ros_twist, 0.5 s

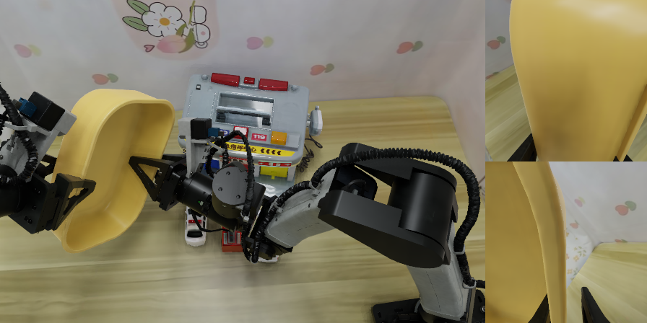R 293 145 173, 60 79 8, 59 -37 -72, 26. L 223 217 276, 50 -46 -74, -67 -74 1, 58. Camera -47 25 752, 48 -7 -88, -14 -99 0

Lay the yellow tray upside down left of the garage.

right_twist: {linear: {x: -0.030, y: -0.045, z: -0.008}, angular: {x: -0.01, y: 0.00, z: -0.01}}
right_gripper: {position: 0.026}
left_twist: {linear: {x: 0.000, y: -0.002, z: 0.000}, angular: {x: 0.00, y: 0.01, z: 0.00}}
left_gripper: {position: 0.017}
